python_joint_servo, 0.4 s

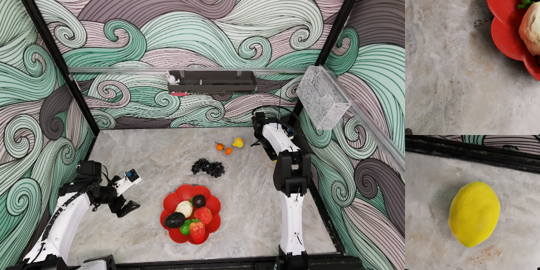R joints 2 135 120 -69 37 79, 486 -385 115, 13 -60 -79, -98 -20 -1, 94. L joints 9 67 48 -53 34 59, 247 247 152, 35 -50 -79, -83 -55 -1, 93. Camera -124 9 886, 68 -4 -73, -4 -100 2
right.servo_j([0.042, 2.350, 2.095, -1.199, 0.645, 1.376])
right.gripper.move(0.094)
left.servo_j([0.158, 1.161, 0.841, -0.924, 0.585, 1.038])
left.gripper.move(0.093)

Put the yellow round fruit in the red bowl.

right.servo_j([0.024, 2.378, 2.060, -1.142, 0.647, 1.383])
right.gripper.move(0.093)
left.gripper.move(0.094)
